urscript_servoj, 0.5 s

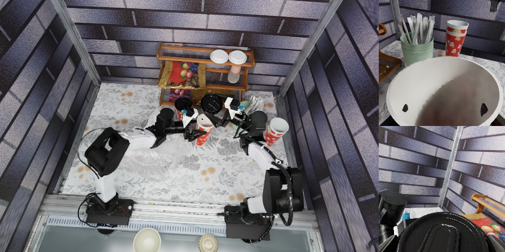R joints 9 81 46 53 -57 1, 350 -113 347, 40 90 16, 87 -43 24, 90. L joints -36 108 59 37 40 0, 344 -82 193, 23 -96 -16, -96 -25 12, 77. Camera -161 -34 1002, 53 1 -85, 6 -100 2
servoj([0.1537, 1.4167, 0.8025, 0.9274, -0.9934, 0.0112]) # right
rq_move(14) # right
servoj([-0.6310, 1.8774, 1.0285, 0.6459, 0.6911, 0.0032]) # left
rq_move(47) # left

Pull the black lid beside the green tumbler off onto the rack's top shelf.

servoj([0.1490, 1.3964, 0.8053, 0.9123, -0.9907, 0.0206]) # right
rq_move(20) # right
servoj([-0.6256, 1.9011, 1.0289, 0.6470, 0.6880, 0.0032]) # left
rq_move(54) # left
